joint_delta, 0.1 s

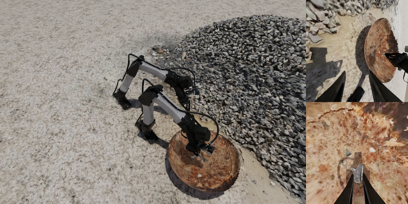R joints -68 90 62 -37 4 3, 131 -525 111, 11 -42 -90, -95 -32 3, 18. L joints -51 115 96 -35 23 -36, 275 -266 159, 4 -67 -74, -41 -69 60, 49. Camera -350 -758 1087, 38 54 -75, 82 -57 0

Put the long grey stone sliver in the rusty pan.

R480560497548478487495 L478559553512516496499
